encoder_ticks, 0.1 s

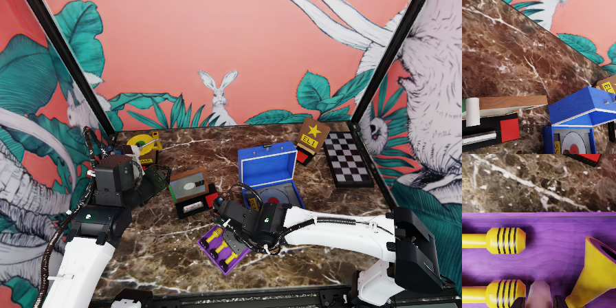R joints 68 95 71 -42 13 24, 184 39 123, 35 28 -89, 65 -76 1, 16. L joints -8 54 57 -34 12 -40, 303 220 280, 79 -33 -52, 9 -77 63, 27. Camera -86 54 827, 63 -3 -78, -6 -100 -1
2820,3125,2854,1572,2192,2325,16,1953,2666,2694,1663,2181,1587,27

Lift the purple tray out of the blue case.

2848,3134,2840,1646,2187,2314,0,1955,2665,2701,1661,2183,1591,26
